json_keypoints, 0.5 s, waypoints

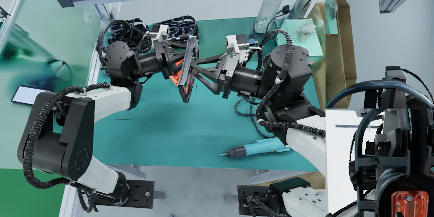R 281 -6 273, 37 93 -6, 1 -7 -100, 30. L 353 8 243, 25 -97 7, -3 6 100, 23. Camera 0 0 702, 38 15 -91, 5 -99 -14
{"right": {"points": [237.4, -117.2, 279.9, 281.0, -4.0, 297.9, 281.7, -7.4, 248.0]}, "left": {"points": [322.6, 123.9, 235.1, 352.0, 9.4, 264.9, 353.5, 6.7, 221.6]}}

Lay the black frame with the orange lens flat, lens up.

{"right": {"points": [237.3, -116.5, 285.1, 281.6, -4.0, 306.0, 283.9, -7.0, 255.4]}, "left": {"points": [320.8, 121.5, 233.3, 347.0, 5.4, 251.6, 347.9, 4.2, 231.6]}}
